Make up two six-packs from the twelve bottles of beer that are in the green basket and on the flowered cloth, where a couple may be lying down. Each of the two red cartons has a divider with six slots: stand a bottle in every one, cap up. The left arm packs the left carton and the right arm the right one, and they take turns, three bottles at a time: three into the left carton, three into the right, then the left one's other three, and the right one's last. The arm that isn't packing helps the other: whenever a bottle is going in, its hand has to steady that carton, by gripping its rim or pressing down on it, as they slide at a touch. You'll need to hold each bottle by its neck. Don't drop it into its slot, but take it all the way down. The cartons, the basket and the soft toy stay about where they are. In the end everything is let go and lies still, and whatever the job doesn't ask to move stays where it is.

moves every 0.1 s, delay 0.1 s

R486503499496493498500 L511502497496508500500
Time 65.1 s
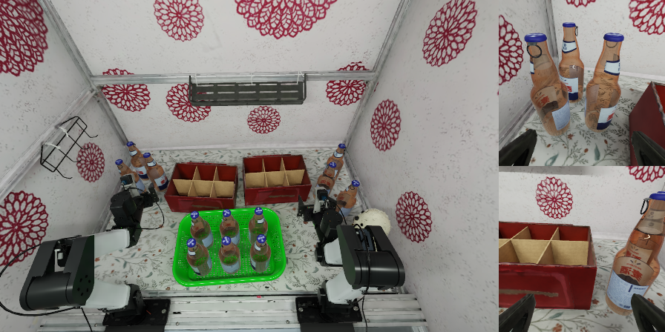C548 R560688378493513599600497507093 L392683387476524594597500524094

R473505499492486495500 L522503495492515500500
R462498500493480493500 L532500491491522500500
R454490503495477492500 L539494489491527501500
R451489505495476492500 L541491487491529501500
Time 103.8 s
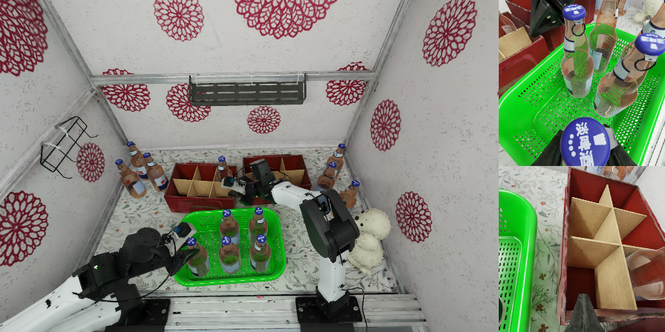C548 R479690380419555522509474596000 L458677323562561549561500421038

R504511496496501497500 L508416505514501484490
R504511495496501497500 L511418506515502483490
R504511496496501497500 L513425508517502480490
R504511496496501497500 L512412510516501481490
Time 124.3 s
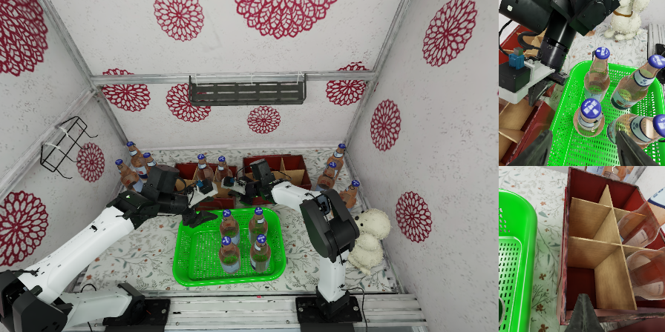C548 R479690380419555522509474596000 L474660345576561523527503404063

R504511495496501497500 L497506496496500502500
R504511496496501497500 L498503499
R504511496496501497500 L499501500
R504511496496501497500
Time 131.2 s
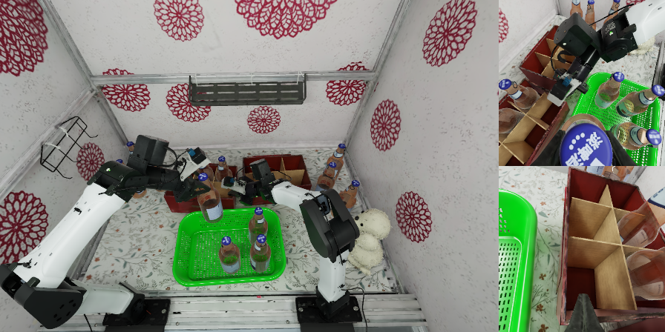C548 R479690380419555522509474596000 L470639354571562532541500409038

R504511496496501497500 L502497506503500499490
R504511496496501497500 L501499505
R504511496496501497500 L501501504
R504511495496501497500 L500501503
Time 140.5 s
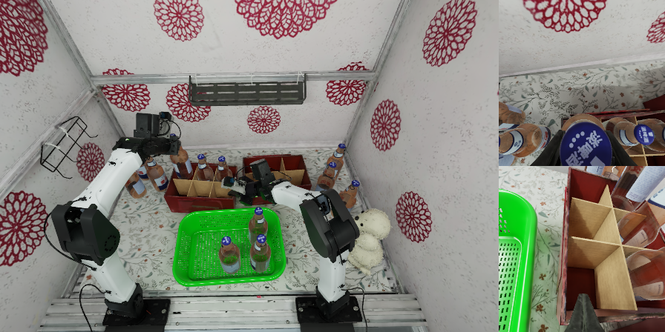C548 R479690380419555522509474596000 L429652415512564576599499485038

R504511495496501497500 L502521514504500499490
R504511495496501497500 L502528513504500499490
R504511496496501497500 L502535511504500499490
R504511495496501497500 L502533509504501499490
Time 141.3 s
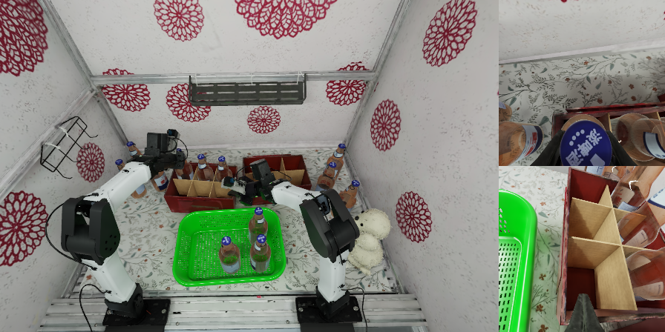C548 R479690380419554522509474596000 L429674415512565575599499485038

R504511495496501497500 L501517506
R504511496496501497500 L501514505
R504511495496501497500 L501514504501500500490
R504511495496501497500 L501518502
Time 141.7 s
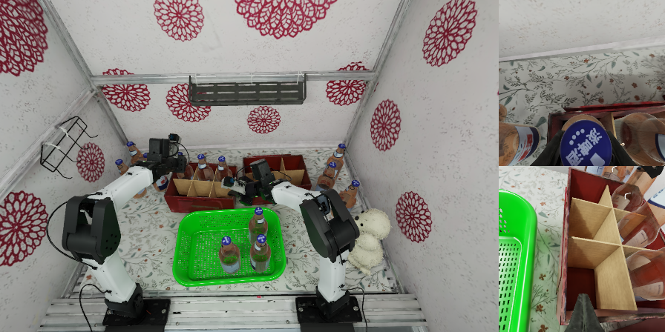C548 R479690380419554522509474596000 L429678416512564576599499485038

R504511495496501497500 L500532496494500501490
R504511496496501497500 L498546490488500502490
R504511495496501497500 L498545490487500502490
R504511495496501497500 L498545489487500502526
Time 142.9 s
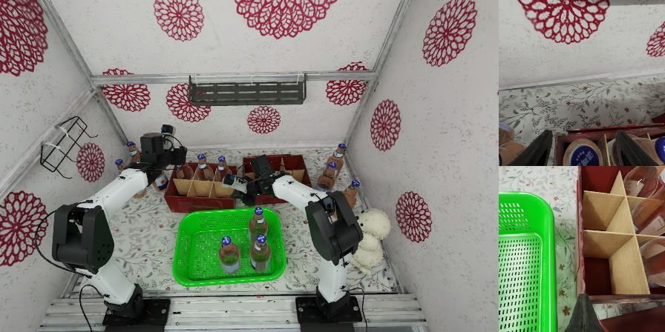C548 R482686375424564513508489599000 L429661417514546588599500485063

R500449509512499506500 L497552468475501504500
R500456508512499506500 L497550467474501504500
R499458509512499506500 L496549467474501504500
R498456511513499507500 L496550469474501504500
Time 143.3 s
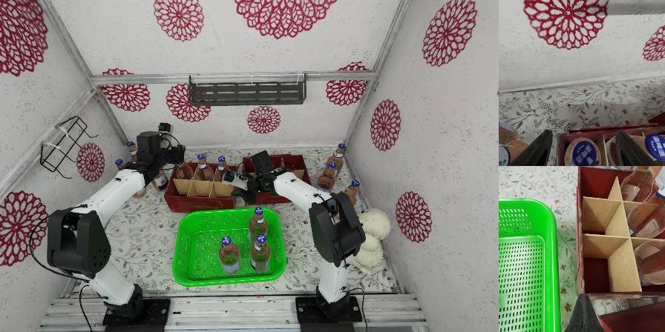C548 R483683375425565513508490599000 L429657415514545588599500485063

R498456512514499507500 L497551471474501504500
R498459511513499507500 L497550472474501504500
R497469507510499505500 L497550473474501504500
R496485504505499503500 L497550473475501504500
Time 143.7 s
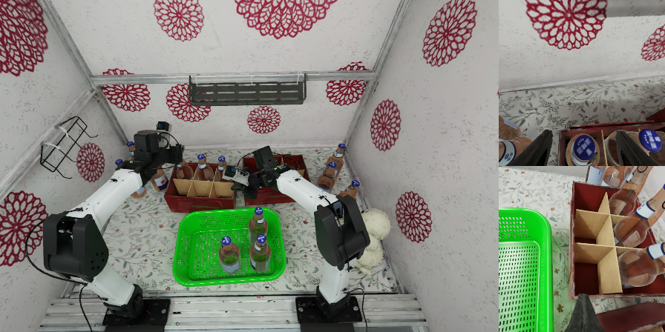C548 R483674377423561518509481598000 L429655414514546588599500485063

R497498501 L498551473475501504500
R498504500 L497554474475501504500
R499505499 L497556476475501504500
R499505499 L497557477475501504500
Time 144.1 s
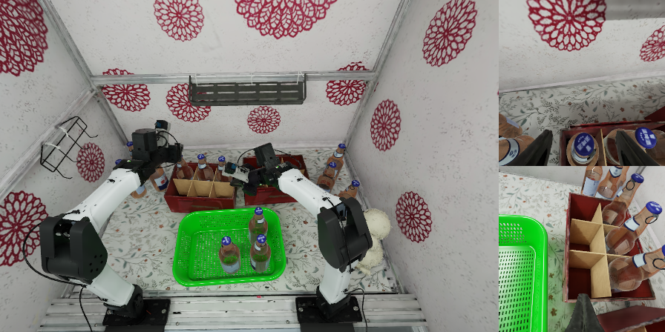C548 R483671378421558520509478597000 L429653413514546588599500485063

R499505500 L498557477475501504500
R499505500 L498557477475501504500
R499505500 L498554478476501503500
R499505500 L498550480478500503500
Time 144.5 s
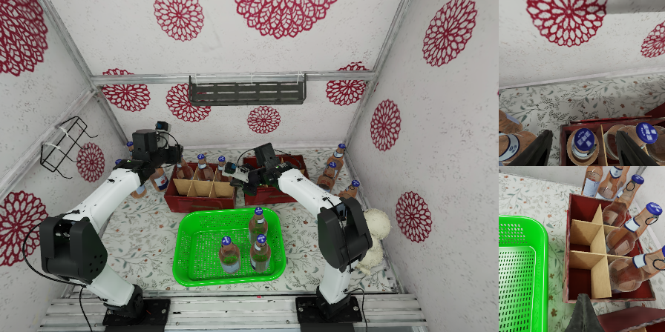C548 R483670378421558520509478597000 L428655411513549586599500485063

R499505500 L498546482480500503500
R500504500 L498540484483500502500
L498533486486500502500
L498524487489500501500
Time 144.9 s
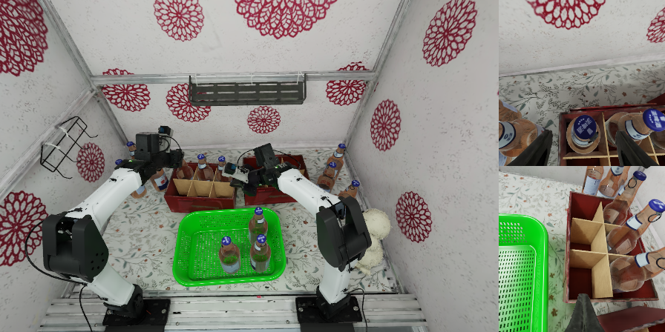C548 R482672378421558520508479597000 L428661409513557581599500485063

L499518490492500501500
L499514492494500501500
L500510495496500501500
L499506497
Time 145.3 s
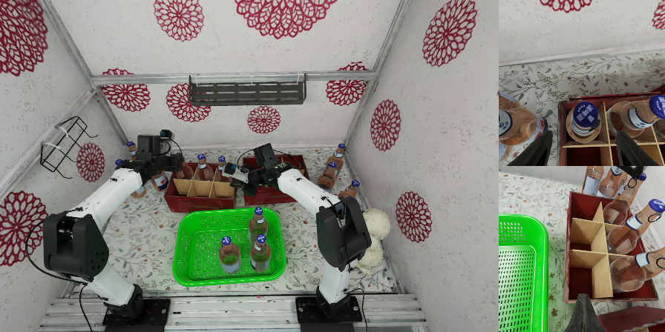C548 R482672378421558520508479597000 L428666407512563577599500485063

hold
hold
L500498501
L501498501
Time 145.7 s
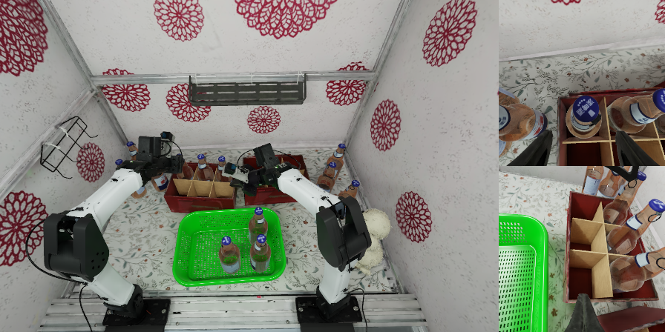C548 R482672378421558520508479597000 L428667406512565575599500485063

L501498501
L500498501
L500498501
L500498501
L500498501
L500498501
R510492492497500502500 L511500493498498496500
R519483484494501504500 L522503484496495493500
R523480480493501505500 L524504481495494492500
R528469476494502506540 L531503480494494492500
R529464474495502507540 L533497483496494492500
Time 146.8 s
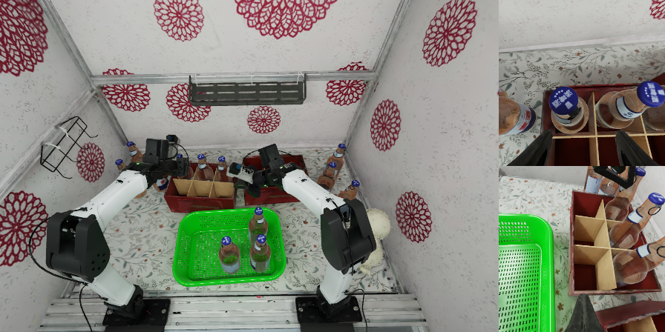C548 R487670375420557518510483598007 L434670403514567573599495486063

R531465472494503507540 L536494486497494491500
R533473469493503506525 L539496489497495491500
R532480466493503506517 L538498492497495492500
R532486463493503506505 L539500495497495492500
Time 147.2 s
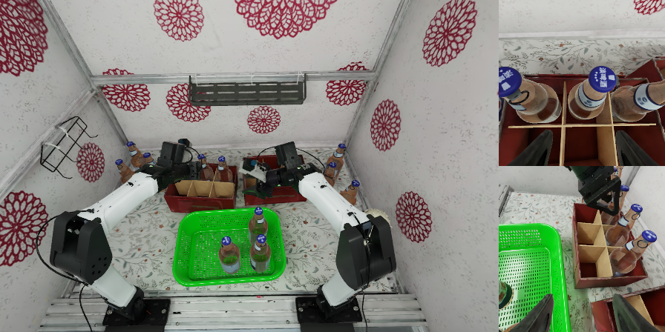C548 R497660369417552520515485598060 L448672399518569570598488487063

R522490471494502504500 L526499499498496494500
R521494471494501504500 L526500498497496494460
R522498468494501505500 L529498498498495494460
R528503462493502505500 L538499498497495494460
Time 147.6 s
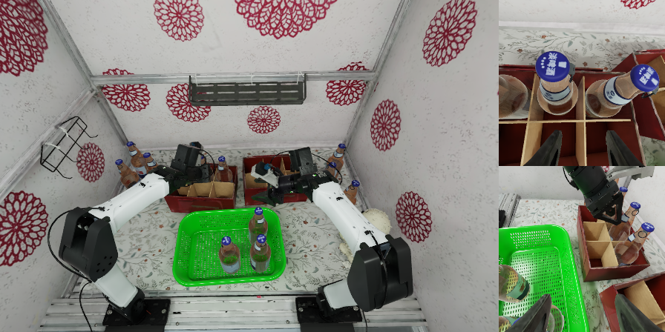C548 R504658362416549521518490598063 L459674397522570568598482487035

R520499470495501504500 L529499497498496495476
R518497470497501504500 L529501497497496495487
R519502468496502505500 L528502497497495495500
R525508461494504505500 L536504497497495494500
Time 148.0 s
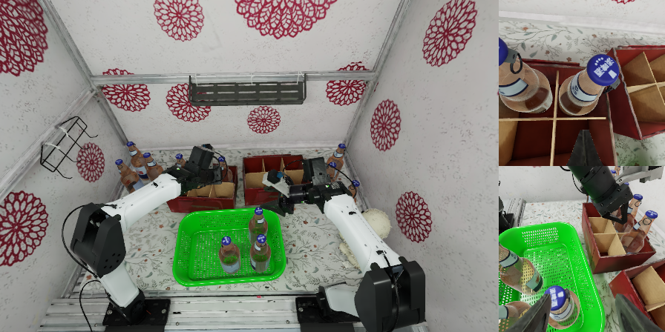C548 R512659354415547522522494597063 L470676395525571566597477488000

R517502469496502504500 L527502497498496495500
R507498480498500503500 L529503496497497495500
R501498490498498502500 L530501499498496495500
R500500492497499501500 L533501500498495494500
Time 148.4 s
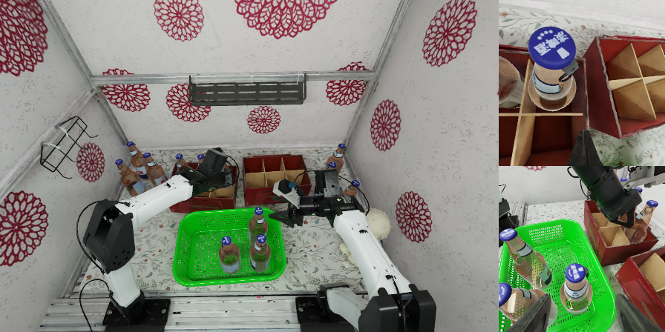C548 R517660347414545524526497597063 L481679393528572563596473488000

R500500493 L527503498498496496500
R500500494 L523504497498496496500
R500500495 L517503500499496497500
R501499496 L516502502500496497500
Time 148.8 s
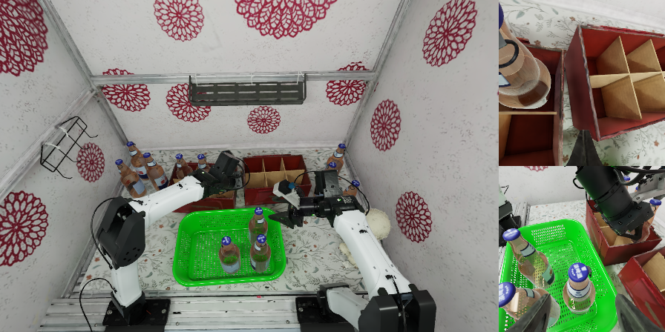C548 R517661346414545523525499597063 L490682391530573561595470490000

R501499497 L513501503500496497500
R501499498 L513499502501497497500
L512497503501497497500
L511496504501497498500
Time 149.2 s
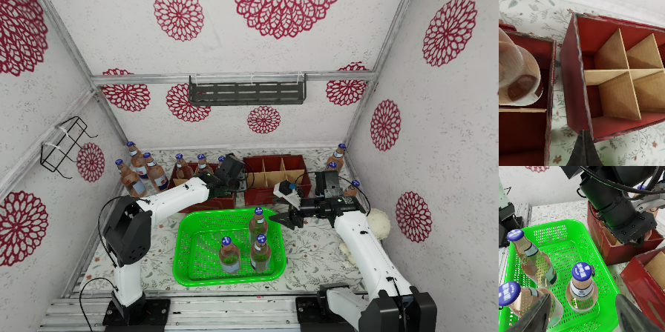C548 R517660345413545523525500597063 L493685390530574560594468491000

L511497504501497498500
L510498503501497498500
L508498502501497498500
L506496504501497498500
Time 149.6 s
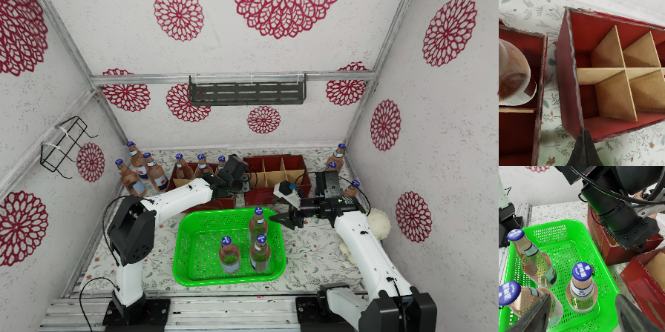C548 R517660345413545523525500597063 L496686390531574560594467492000

L504494504502497499500
L503494505502497499500
L503493505502497499500
L503493504502498499500
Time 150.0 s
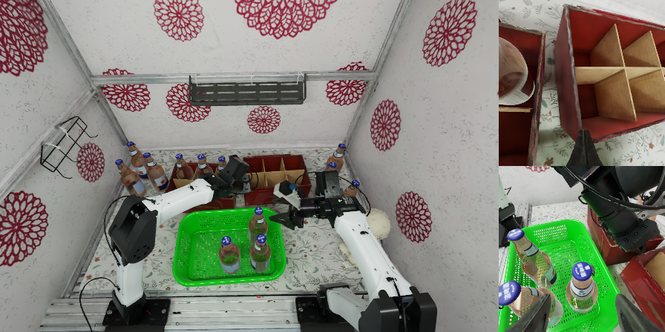C548 R517660345413545523525500597063 L497687390531574560594467492000

L502494503
L501498501
L500499501
hold
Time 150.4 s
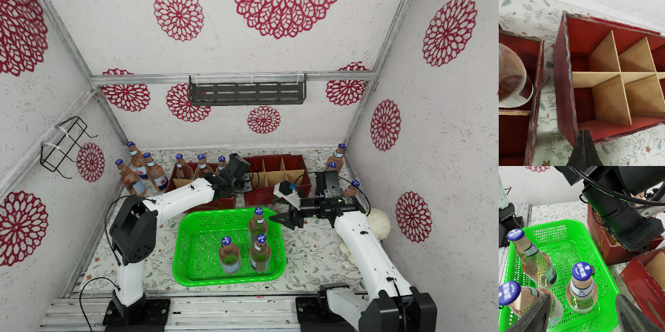C548 R517660345413545523525500597063 L497685391531572562594466493000

hold
hold
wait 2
R491508510504502501500
R482516519507503502500
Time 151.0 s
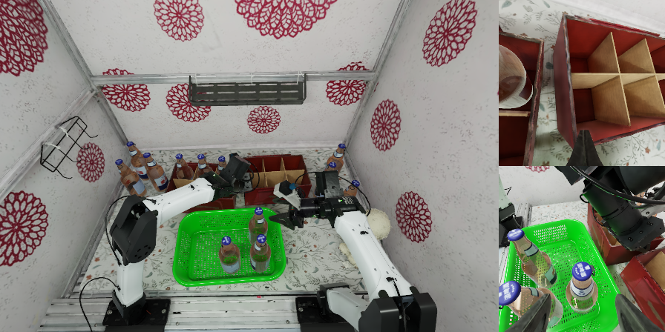C548 R517661345413545523525500597063 L497685391530572562594466493000

R481516521507504501500
R479517519506504501500
R479520517505503500500
R481523512502503500500
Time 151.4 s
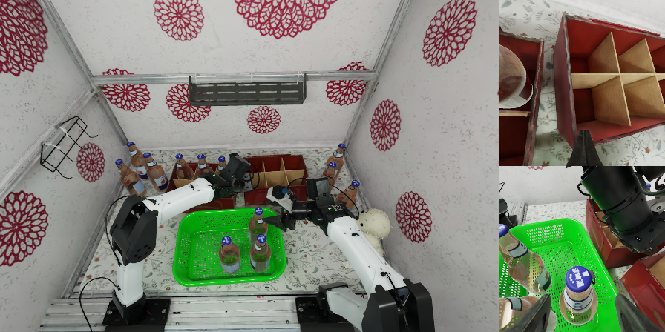C548 R512668347413543524525497597063 L497685391530572562594466493000

R485523507499502499500
R488520504499501498500
R492512504500501499487
R495507505500502499487
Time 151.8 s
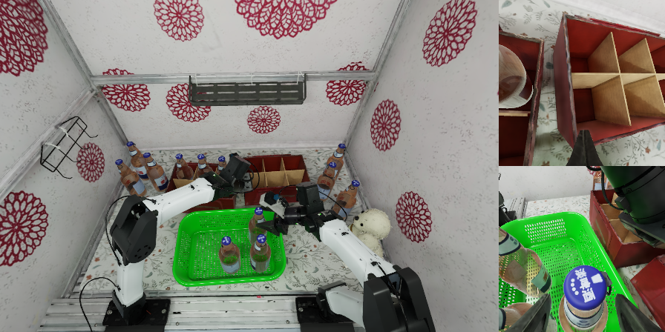C548 R507676347413544521524500597060 L497685391530572562594466493000

R497501506501502499492
R497499506
R498500505
R498500505
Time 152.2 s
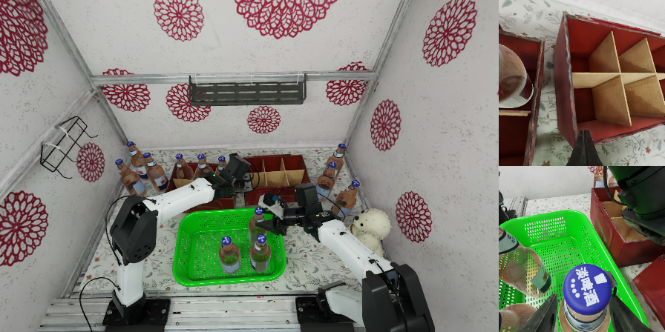C548 R507678347413544521524500597050 L497685391530572562594466493000

R498499505501502499460
R498498504501501500460
R499498503501501500460
R499498503501500500460
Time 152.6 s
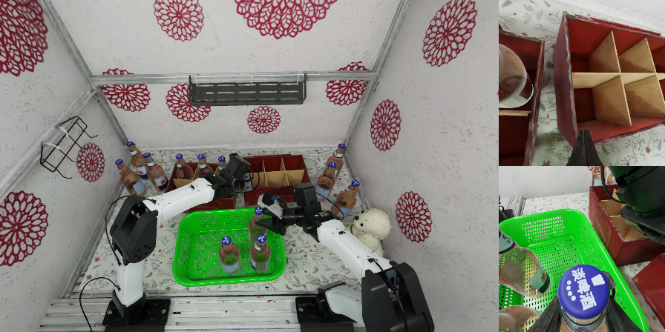C548 R506678348413545522525501597040 L497685391530572562594466493000

R499498502501500500460
R500498502
R497484503506498504490
R494470503511495507490
R494456502512495508490
R495442501512495508490
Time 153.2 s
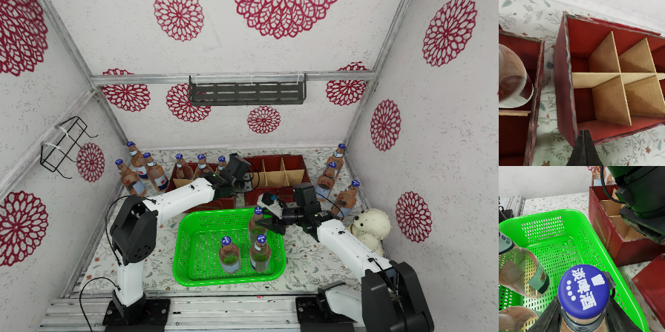C548 R506678348414545522525501597040 L497685391530572562594466493000

R497423499509495507490
R495425498511494508490
R496412495512494509490
R495427493513493510490
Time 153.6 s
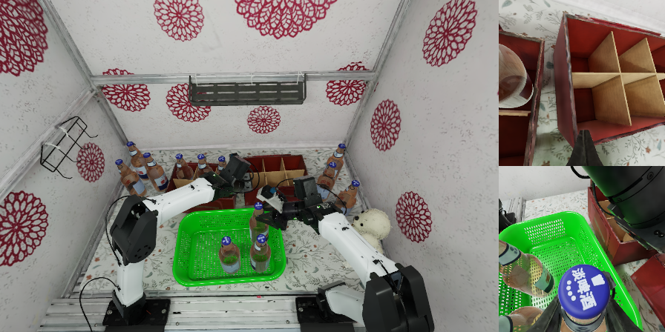C548 R507671348415549521527505596040 L497685391530572562594466493000

R499418492511495510490
R501407494512496510490
R500415495513496510490
R498429496515494511490
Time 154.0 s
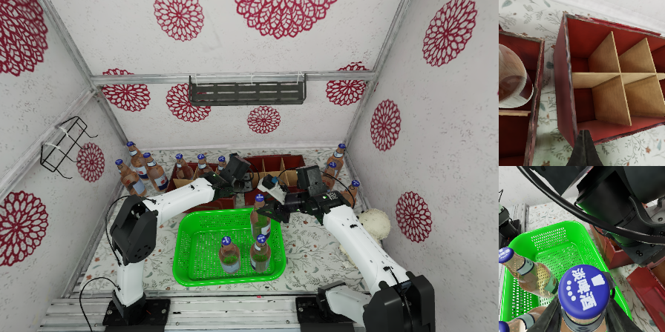C548 R508658348416550522529506596040 L497685391530572562594466493000

R501434497512496509490
R507428497507499507490
R504429498509498508490
R506421502512499509490
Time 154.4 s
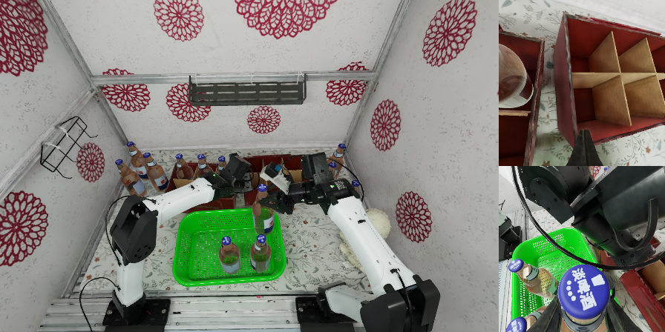C548 R510647350418552524532507594040 L497685391530572562594466493000

R509424503510500508490
R512420509510502508490
R513414514515503508490
R507430506516500508490
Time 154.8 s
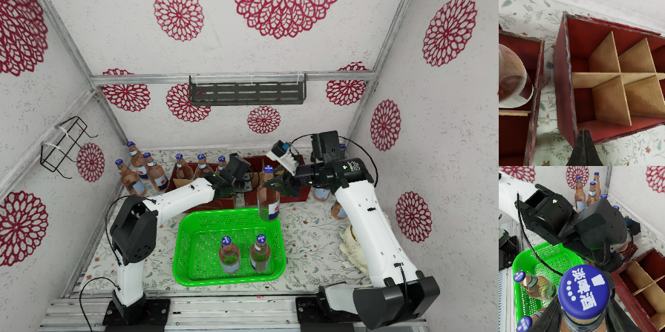C548 R514632356420552531539506592040 L497685391530572562594466493000

R501447497515497508490
R497463489512494508490
R496469487510494508490
R495467489512494508490
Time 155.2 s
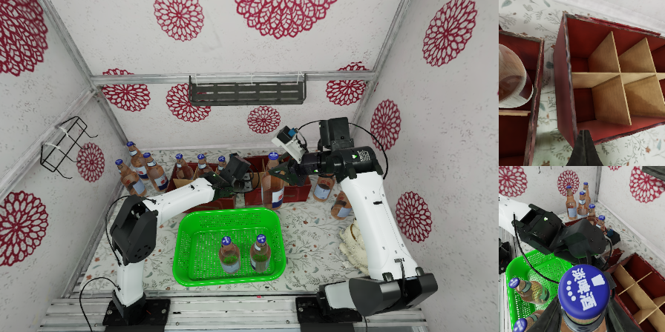C548 R516625359422551535543503590040 L497685391530572562594466493000

R494464492513494508490
R494464492514494508490
R494465492513494508490
R493469492512494508490
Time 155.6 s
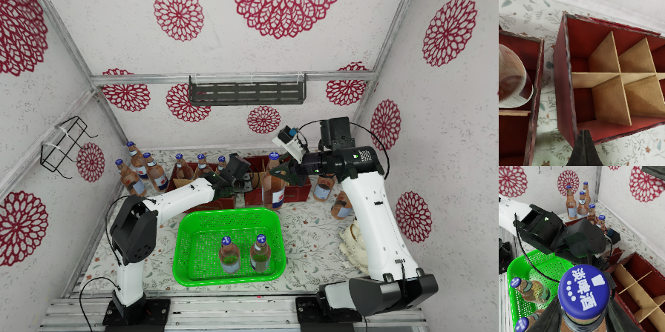C548 R517624358421550536543502590040 L497685391530572562594466493000

R493476492509494507490
R494485495505495505490
R496494499502496503490
R498500502
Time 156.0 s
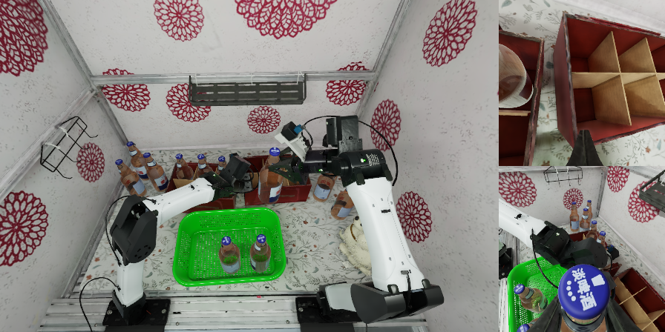C548 R515616356417541537538496592040 L497685391530572562594466493000

R500504504
R501505505
R501506505
R501506504
R500505504
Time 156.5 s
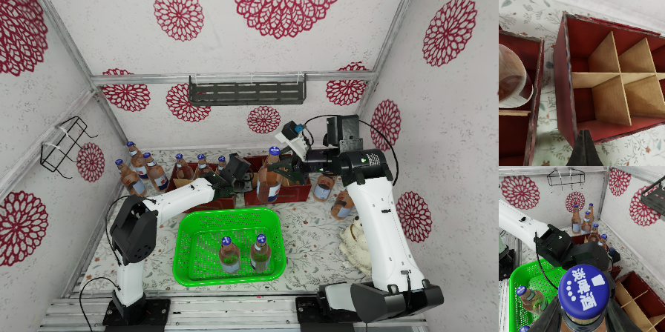C548 R515616355416540536537496593040 L497685391530572562594466493000

R500504503
R500503502
R500502501
hold
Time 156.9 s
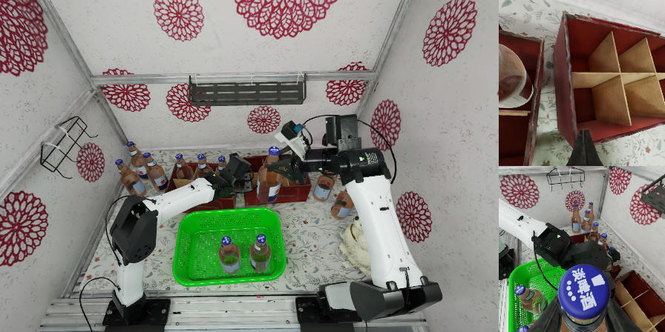C548 R515616356416541535537496593040 L497685391530572562594466493000

hold
R507501514500505499490
R513500528501510499490
R516500534501512499490
R516498542503514498490
R515494545503515498490
R514491548504516499490
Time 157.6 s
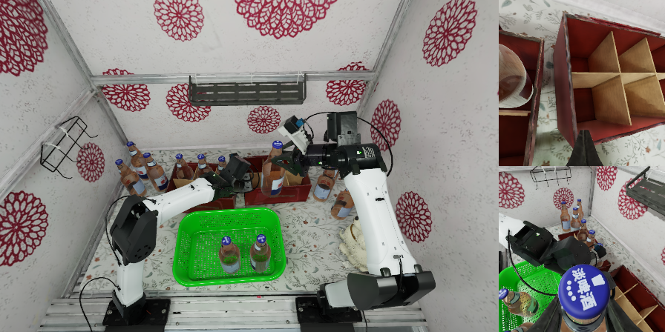C548 R519619366420542542545497589040 L497685391530572562594466493000

R512490540504514500490
R510491541504515500490
R507489543505516500490
R505488549506517500490
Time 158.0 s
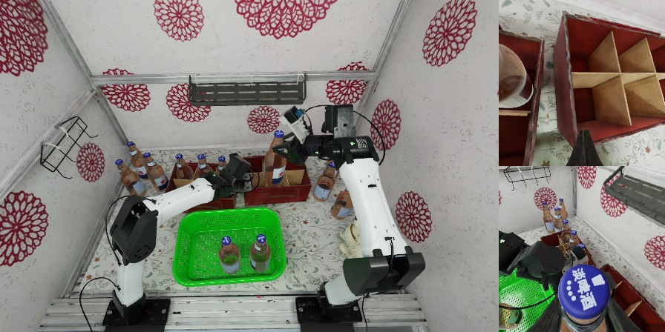C548 R521620378425542550554497584040 L497685391530572562594466493000

R505486543507515499490
R499487543507514500490
R494487543507514500490
R490486546508515501490
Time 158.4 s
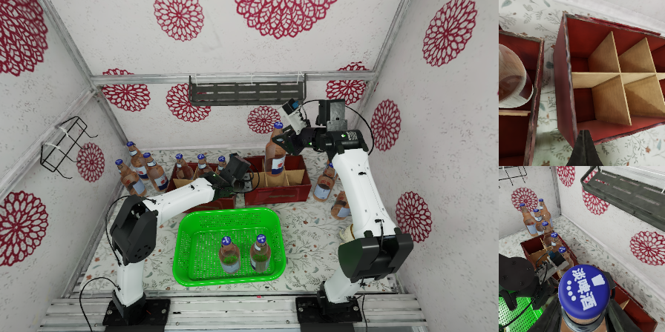C548 R521622391431543558563497578040 L497685391530572562594466493000

R493484536508513501490
R494486536508514501490
R494488537507515501490
R489489543507516500490
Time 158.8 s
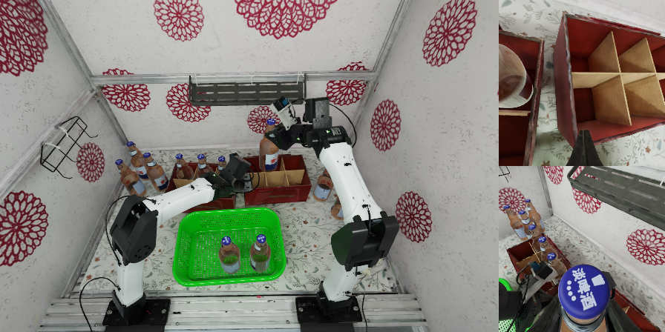C548 R517627400435545561568499573040 L497685391530572562594466493000

R492485535508513501490
R492488534507513501490 L502502499500499500500
R492489533506514501490 L505504499
R489490537506514501490 L506506498501498499500
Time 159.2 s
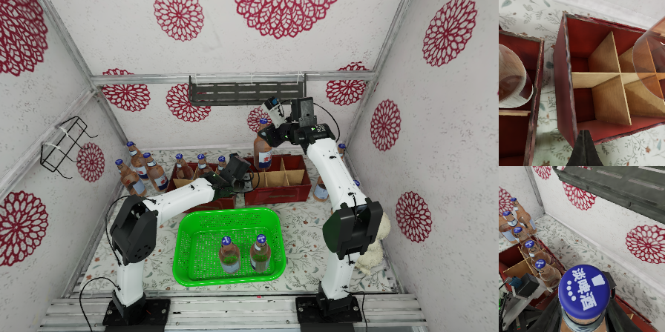C548 R512633409439548563572501569040 L497685391530572562594466493000

R491486532507512501490 L506505499
R492488527507511501490 L504505500502498498500
R495486523507511501490 L501507502502497499500
R496482522508511501490 L498510502
